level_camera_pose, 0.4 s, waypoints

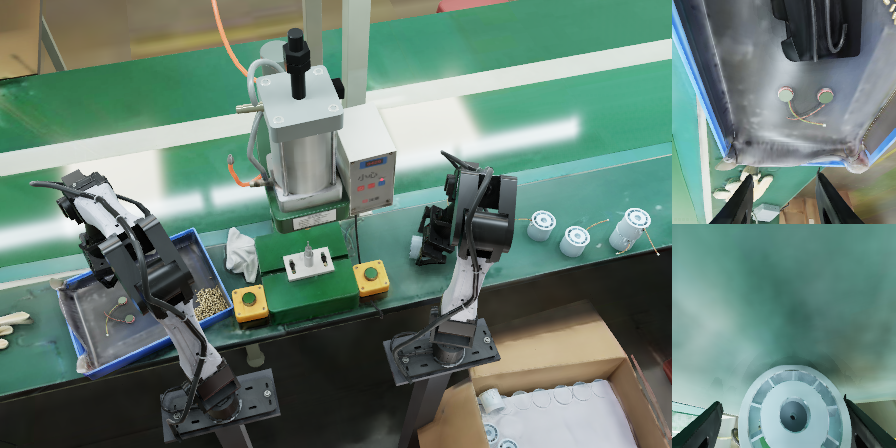R 196 1188 781, -42 90 5, -15 -2 -99, 84. L -469 1094 648, -20 97 -14, 53 -1 -85, 42. Camera 1215, 0 82 58, 100 0 0
R549797445458590505485498401084 L383773412480597486553499415042

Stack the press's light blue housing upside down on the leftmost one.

R549797445458590505484498401021
